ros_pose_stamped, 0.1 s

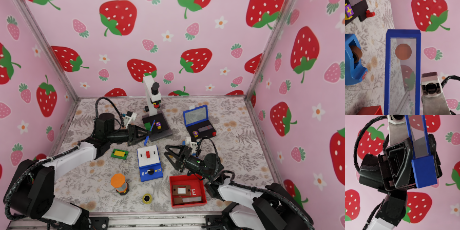R 225 -51 218, 46 88 9, -7 13 -99, 45. L 317 40 206, 22 -94 -24, -15 -28 95, 25. Camera -141 -67 884, 64 -1 -77, -2 -100 -1
right_pose: {position: {x: 0.2250, y: -0.0507, z: 0.2177}, orientation: {x: -0.645, y: 0.200, z: -0.129, w: 0.726}}
right_gripper: {position: 0.0455}
left_pose: {position: {x: 0.3173, y: 0.0398, z: 0.2059}, orientation: {x: 0.789, y: 0.006, z: 0.136, w: 0.599}}
left_gripper: {position: 0.0251}

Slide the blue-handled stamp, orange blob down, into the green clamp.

right_pose: {position: {x: 0.2285, y: -0.0549, z: 0.2141}, orientation: {x: -0.645, y: 0.210, z: -0.137, w: 0.722}}
right_gripper: {position: 0.0460}
left_pose: {position: {x: 0.3109, y: 0.0654, z: 0.1765}, orientation: {x: 0.827, y: -0.093, z: 0.135, w: 0.537}}
left_gripper: {position: 0.0000}
